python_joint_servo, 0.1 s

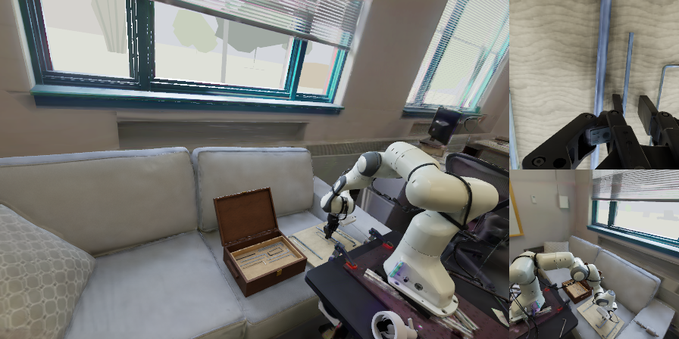R joints -27 85 -3 -76 6 156 -39, 497 -291 29, -10 5 -99, -8 99 6, 19. Camera -196 864 991, 73 -53 -43, -52 -84 16
arm.servo_j([-0.471, 1.481, -0.055, -1.332, 0.106, 2.724, -0.680])
arm.gripper.move(0.019)

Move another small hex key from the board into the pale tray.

arm.servo_j([-0.461, 1.499, -0.063, -1.308, 0.102, 2.727, -0.675])
